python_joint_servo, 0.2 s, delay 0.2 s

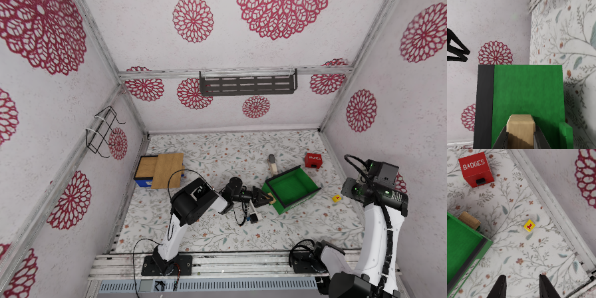R joints -31 55 64 -65 -1 1, 206 -425 229, 50 -29 -82, -51 -86 -1, 31. L joints -46 126 54 62 49 95, 237 -141 87, -12 -99 -12, -2 12 -99, 22. Camera -115 52 888, 64 1 -77, -2 -100 -3
right.servo_j([-0.538, 0.966, 1.112, -1.135, -0.012, 0.009])
right.gripper.move(0.031)
left.servo_j([-0.811, 2.195, 0.943, 1.082, 0.857, 1.656])
left.gripper.move(0.022)

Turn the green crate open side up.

right.gripper.move(0.030)
left.servo_j([-0.811, 2.209, 0.930, 1.091, 0.864, 1.661])
left.gripper.move(0.000)
